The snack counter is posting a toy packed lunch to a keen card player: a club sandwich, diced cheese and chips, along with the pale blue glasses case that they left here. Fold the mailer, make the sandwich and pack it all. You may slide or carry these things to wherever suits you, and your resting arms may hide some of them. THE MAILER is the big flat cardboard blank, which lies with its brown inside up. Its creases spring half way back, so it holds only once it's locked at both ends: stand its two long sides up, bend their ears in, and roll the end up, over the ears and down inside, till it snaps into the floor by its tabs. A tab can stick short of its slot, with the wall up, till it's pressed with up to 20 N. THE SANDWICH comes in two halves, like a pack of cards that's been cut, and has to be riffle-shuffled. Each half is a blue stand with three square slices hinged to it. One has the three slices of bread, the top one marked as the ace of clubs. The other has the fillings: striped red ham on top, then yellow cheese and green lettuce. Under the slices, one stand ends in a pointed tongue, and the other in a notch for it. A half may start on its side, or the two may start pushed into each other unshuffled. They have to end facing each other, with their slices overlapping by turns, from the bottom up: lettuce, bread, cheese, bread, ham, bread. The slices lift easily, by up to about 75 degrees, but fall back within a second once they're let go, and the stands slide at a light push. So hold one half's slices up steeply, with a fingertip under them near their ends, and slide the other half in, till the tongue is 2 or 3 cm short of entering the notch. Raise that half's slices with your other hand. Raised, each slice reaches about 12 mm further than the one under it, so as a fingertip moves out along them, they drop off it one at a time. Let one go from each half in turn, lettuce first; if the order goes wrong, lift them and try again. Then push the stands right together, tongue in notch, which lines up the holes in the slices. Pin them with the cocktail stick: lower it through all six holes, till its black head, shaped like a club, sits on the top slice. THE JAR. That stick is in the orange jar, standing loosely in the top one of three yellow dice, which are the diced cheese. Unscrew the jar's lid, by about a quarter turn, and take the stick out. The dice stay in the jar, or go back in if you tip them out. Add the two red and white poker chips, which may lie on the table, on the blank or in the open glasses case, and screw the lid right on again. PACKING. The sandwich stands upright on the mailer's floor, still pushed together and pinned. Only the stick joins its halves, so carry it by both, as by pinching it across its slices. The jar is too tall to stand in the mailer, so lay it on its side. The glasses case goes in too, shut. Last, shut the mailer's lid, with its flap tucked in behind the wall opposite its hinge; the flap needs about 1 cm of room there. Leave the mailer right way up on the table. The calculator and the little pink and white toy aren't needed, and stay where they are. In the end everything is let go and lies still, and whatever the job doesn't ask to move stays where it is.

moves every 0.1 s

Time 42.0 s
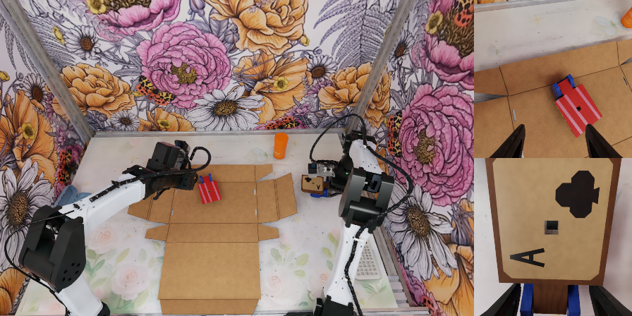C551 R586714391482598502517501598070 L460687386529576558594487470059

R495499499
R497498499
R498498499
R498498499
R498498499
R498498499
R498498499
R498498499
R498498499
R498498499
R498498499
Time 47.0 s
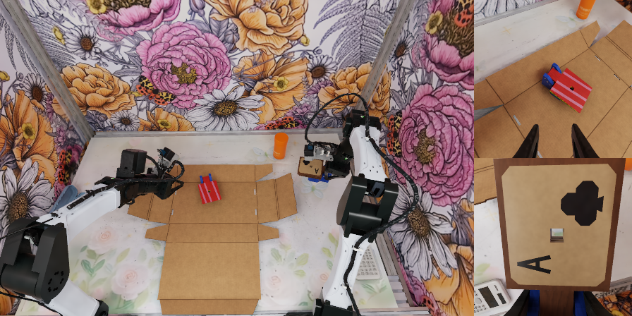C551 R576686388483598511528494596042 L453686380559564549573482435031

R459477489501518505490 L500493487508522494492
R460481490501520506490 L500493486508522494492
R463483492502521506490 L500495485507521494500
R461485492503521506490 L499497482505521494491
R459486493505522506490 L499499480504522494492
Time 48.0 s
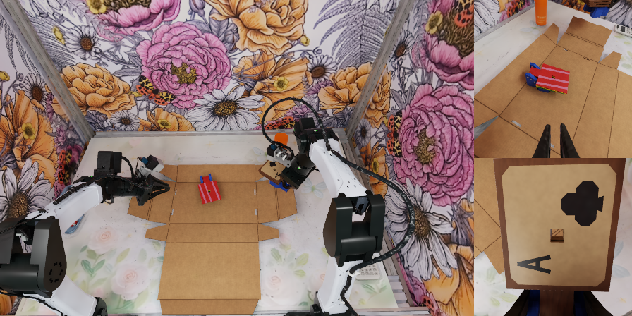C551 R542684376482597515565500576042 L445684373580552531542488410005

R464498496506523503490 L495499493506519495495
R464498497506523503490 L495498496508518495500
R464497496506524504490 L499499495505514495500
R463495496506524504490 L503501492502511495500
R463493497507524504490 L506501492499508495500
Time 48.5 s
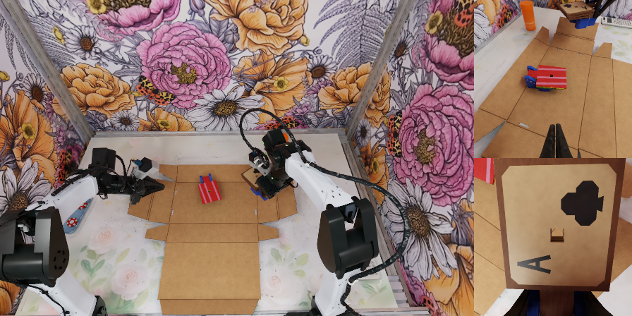C551 R525688370485597518580501560042 L442683372584549525529498404000

R463493497508523505490 L506501495497506495500
R463494497508523505490 L505501497496504495500
R464495498508522505490 L505501497496503495500
R464498499508519505490 L505501497496503495500
R464503500508517505490 L505501497496503495500
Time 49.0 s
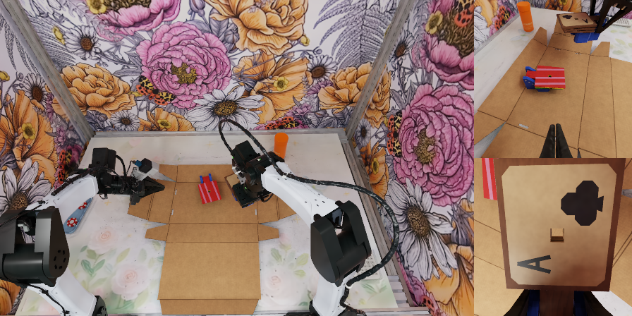C551 R508690364487597522590502543042 L442683372584549524528499404000

R468507501507514505490 L505501497496503495500
R468511501506512504490 L505501497496503495500
R467516502505511503490 L505501497496503495500
R468519502504510502490 L504501498496503495500
R472519501504509502490 L503500498497502497500
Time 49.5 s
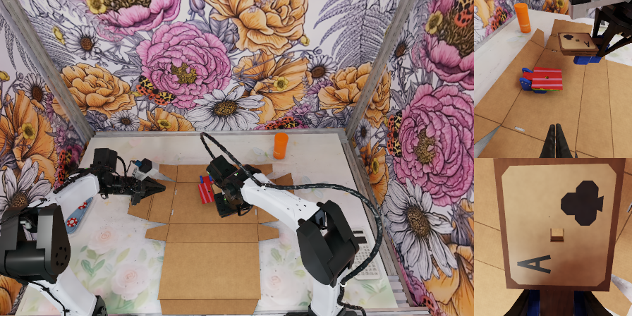C551 R495694359487596524594504534042 L443683372586547521526496404000

R477515503504508502490 L502499499
R482510506505508502490 L501498499
R485509508505507502490 L501498499
R487507509505505501490
R488505509505504501490
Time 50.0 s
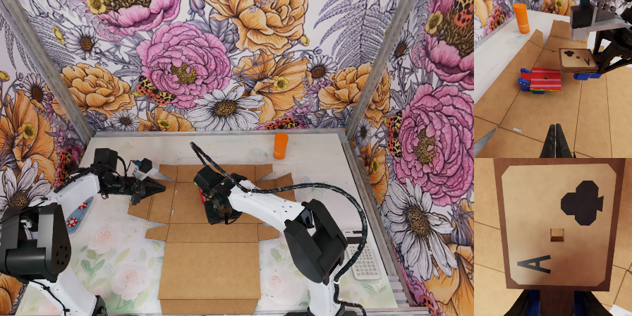C551 R488700355488596523596505529042 L443683371586547520525495403000

R490503510505504501490
R490501511505503502490
R493499511505503501490 L500500502501500501500
R496498510504502501490 L498502506503499502500
R497497509503501501490 L497503507504499503500
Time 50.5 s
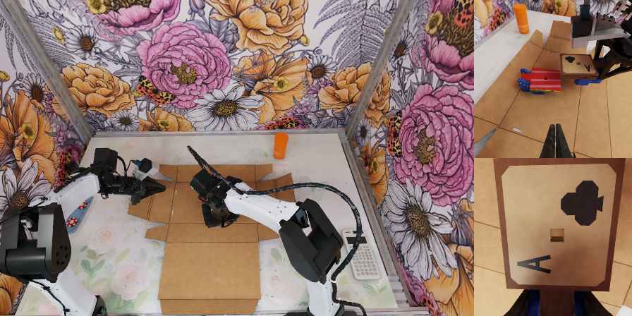C551 R487702353489597522596505527042 L444683371586546520525495403000

R497497509504501501490 L497503507503499503500
R498497510504501501490 L498504506503499503500
R498497510504501501490 L498504505502499503500
R497497510504500501490 L497504505502498503500
R497497510504500501490 L498504504501498503500
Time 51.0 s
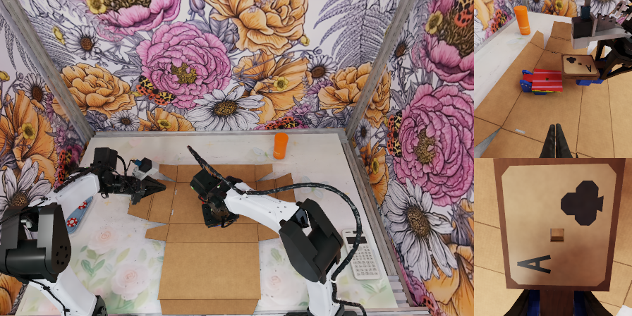C551 R487702353489597522596505526042 L444683372586546521525496403000

R498497510504500501490 L498505504501498503500
R498497510504500501490 L497505503501498503500
R497497510504500501490 L497505503501499503500
R497497510504501501490 L498505503500499503500
R498497510504501501490 L498505503500498503500
R498497510504500501490 L497505503500498503500
R498497510504500501490 L497505503500498503500
R497497510504500501490 L498505503500498503500
R496502510503500500490 L498505503500498503500
R495508509502500498490 L498505503500498503500
R494512509501500497490 L497505503500498503500
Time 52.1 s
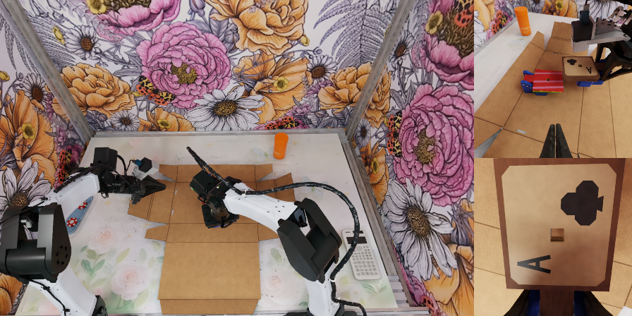C551 R487704353491597521596504526042 L444683372586546521525498403000

R493513510501500497490 L498505503500499503500
R492511511501501498490 L498505502500499503500
R492509512501501498490 L498505502500498503500
R494511513501501498490 L498505502500498503500
R496512512501501497490 L498505502500498503500
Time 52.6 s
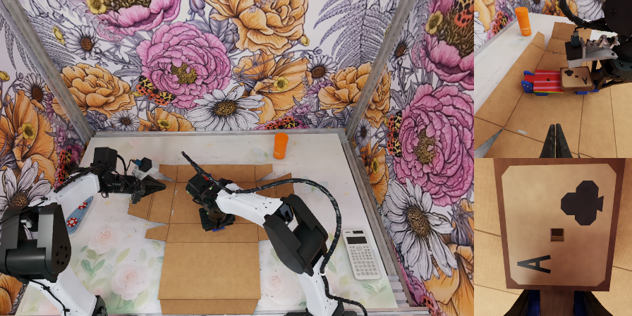C551 R485711353495599517596500526042 L444683373586546521525498403000

R498509510 L497505502500499503500
R497504514 L497506501499499503500
R496501517 L498506501499499503500
R496502518 L498505501499498503500
R497502519 L498506501499498503500
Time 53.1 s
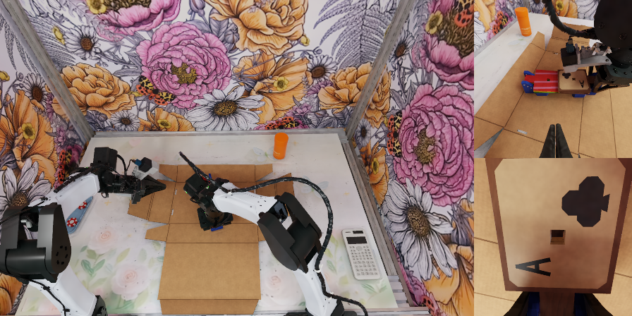C551 R483713355496599516597500526042 L444683373586546521525498403000

R498502519 L498506502499498503500
R498502519 L497506502500499503500
R499502519 L497505502500499503500
R502502516 L498506502500499503500
R503502515 L498506502499499503500
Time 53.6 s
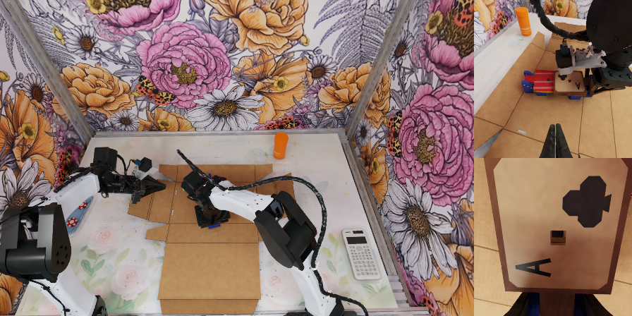C551 R481713357495599516597500526042 L444683373586546522525498403000

R504502513 L498506501499499503500
R504502513 L498505502499499503500
R504502513 L498505501500499503500
R504502513 L498505502500499503500
R504502513 L498506501500499503500
R505502512 L498506501500499503500
R504502508 L498505501499499503500
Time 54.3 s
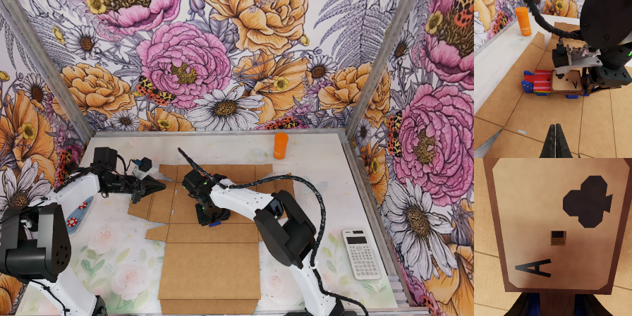C551 R481713359495598517597500526042 L444683373586546521525498403000

R503502505 L498506501499499503500
R502502503 L498505501500499503500
R502502503 L498505501500499503500
R502502503 L498505501500499503500
R502502503 L498506502500499503500
R502501502 L498506502500499503500
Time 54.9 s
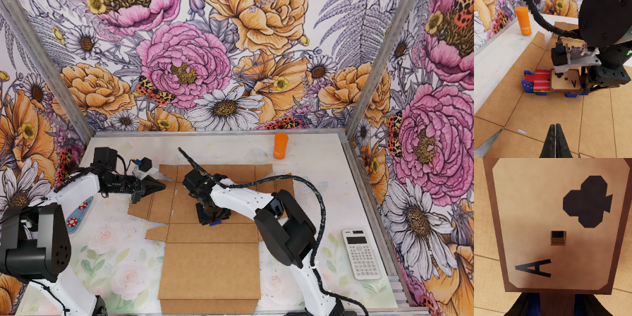C551 R482713360496598518596499526042 L443683373586546522525498403000

R501501501 L498505501
R501501501 L498505501
R501501501 L498505501
R502501501 L498505501
R501501501 L498505501
R501501501 L499504501
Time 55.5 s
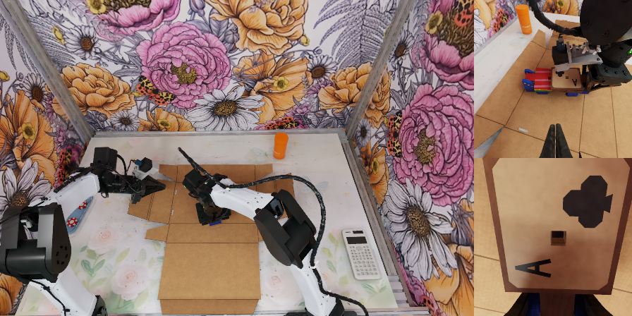C551 R482713360496598518596499526042 L443683373585547522526498403000

R501501501 L499503501
R501501501 L499503500
R501501501 L500502500
R501501501
R501501501
R501501501
R501501501
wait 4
R501501500500500500517
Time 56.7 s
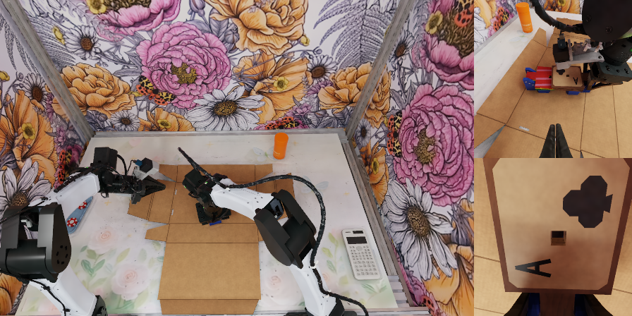C551 R482713360496598518596499526042 L443684373585548522526499403000

R501501500500500500517
R500501499499500501513
R498499494498499502500
R496498493497498502500
R496498493497498502500
R496483492500498505500
R495468491503498508500
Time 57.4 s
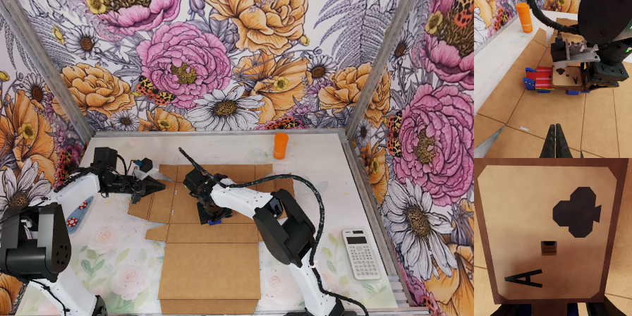C551 R483714362498598521597496525058 L443684373585548522526499403000

R495461490504498509500
R494449490508497511500 L509510506504499500500
R493444491510497513500 L519520513509499501500
R494453490509497511500 L520521515510499501500
R496467482510498509492 L524522513508499501500
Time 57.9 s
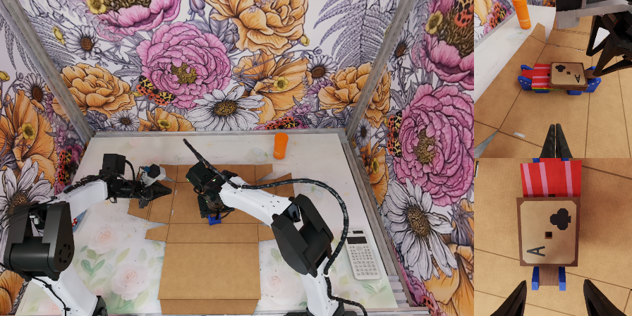C551 R484700363490594533597502524056 L447691374584548524526502403000

R497479475512498508492 L523521512506498500500
R498486470511498507490 L523521508503498499500
R496487469513499507484 L524525505500498499500
R495487473514500508484 L523524503500498499500
R497490472513500508490 L521522503500499499500
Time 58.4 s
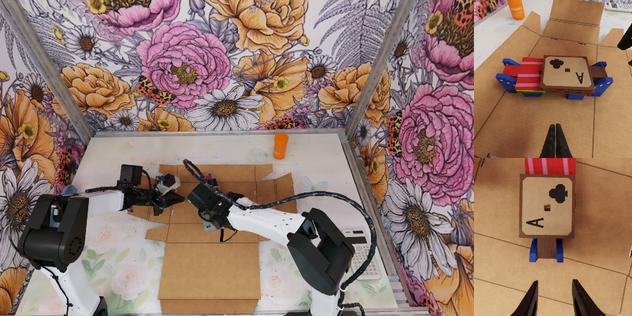C551 R486700354490589544597498526034 L455703373584549523526500404000

R496490478510500508500 L517515504501499499500
R496489481508500508484 L510505506
R496489482507500507492 L505498506503499499500
R497491480506499506492 L503495505
R497492480505499506500 L503495504
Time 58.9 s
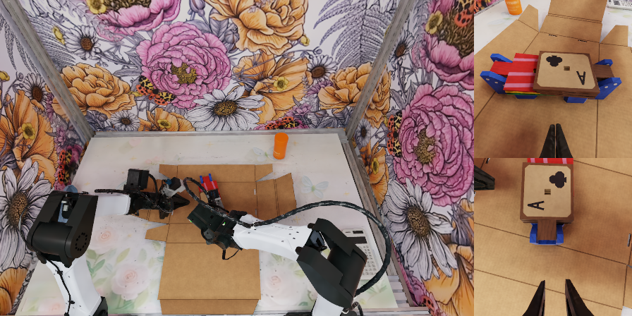C551 R488701347490583554597495525019 L459708373584549523527498404000

R497492482504499506500 L503496503501500500500
R498492484503499506500 L503497502
R498492484502499506500 L503497502
R498492483502498506500 L503497501
R498493483502498505500 L503497501
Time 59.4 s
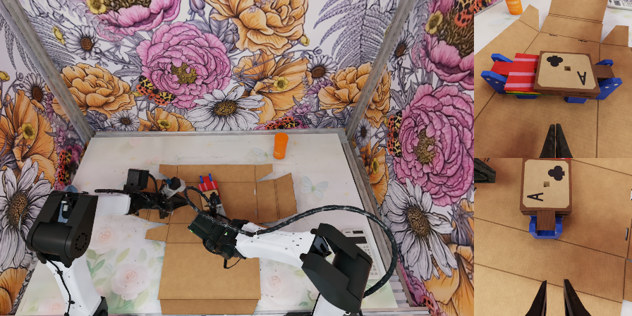C551 R489702344490581558597495525017 L459708373584549523527498404000

R497493485501498505500 L503497501
R496492489501498505500 L503497501
R496492490500499506500 L503497501
R496492490499498505500 L502497501
R496493490499498505500 L501496502
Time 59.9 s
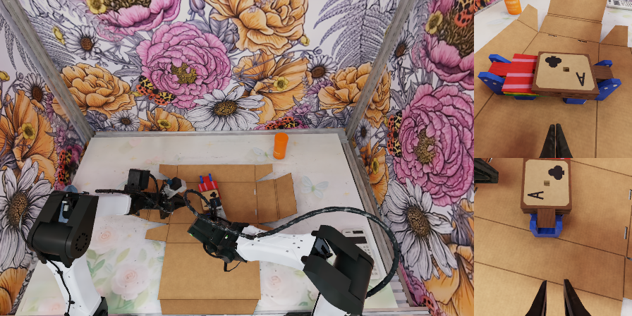C551 R489702343490580559597494524017 L460708373584549522527498404000

R496493489499498505500 L500496502
R496492490499498505500 L500496502
R496493490499498505500 L500496502
R496493490499498505500 L500496502
R496493489499497505500 L500496502
R496493489499497505500 L500496502
R496493489499497505500 L500496502
R496493489499497505500 L500497502
R496492489499497505500 L504505506502501498500
R495493491499498504500 L508512510504502497500
R496496492498498504500 L508513509504502497500
R496498493498498503500 L509515507502503497500
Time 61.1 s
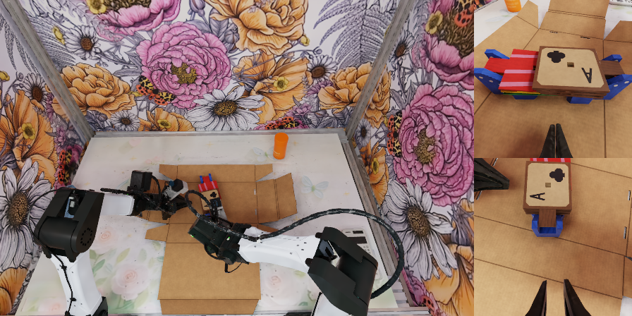C551 R489700343488579560597496525017 L461712374585548523527498404000

R496498493498498503500 L509511507502503497500
R496498493498498503500 L509510507502503496500
R496498493498498503500 L509510506501503496500
R496498493498498503500 L507505503501503497500
R496497493498498503500 L509501503501503497500
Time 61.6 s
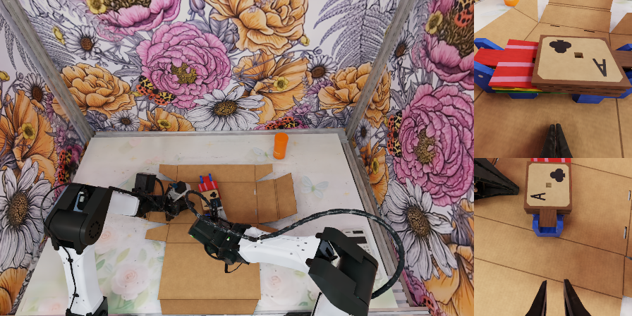C551 R489700342488579560597496525017 L462716375585548522526499403000

R497498494498498503500 L511499503501503497500
R498500495 L512500503501503497500
R499502496 L512503502500502497500
R499502497 L511503502499502497500
R499501497 L508502503
